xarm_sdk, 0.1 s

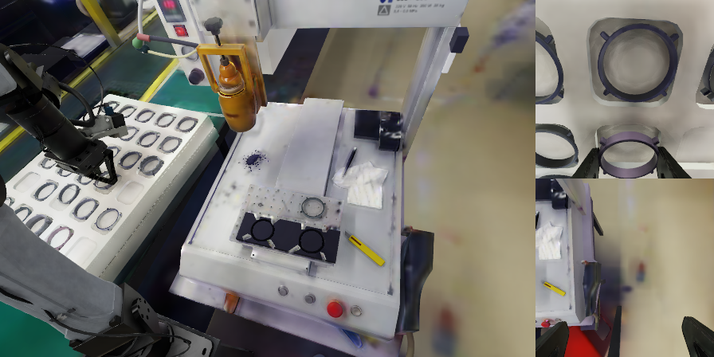R 274 -294 320, 48 0 -88, 2 -100 0, 92. L 232 480 131, -2 -1 -100, -7 -100 2, 46. Camera 58 -17 522, 51 31 -80, 32 -93 -15
right.set_servo_cartesian([273.7, -293.8, 320.3, 179.8, -28.5, 1.1])
right.set_gripper_position(850)
left.set_servo_cartesian([232.1, 480.4, 131.0, 179.1, 1.3, -3.8])
left.set_gripper_position(422)

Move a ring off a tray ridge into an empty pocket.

right.set_servo_cartesian([273.8, -293.8, 320.5, 179.8, -28.6, 1.0])
left.set_servo_cartesian([229.0, 483.3, 131.1, 179.2, 1.2, -4.4])
left.set_gripper_position(361)
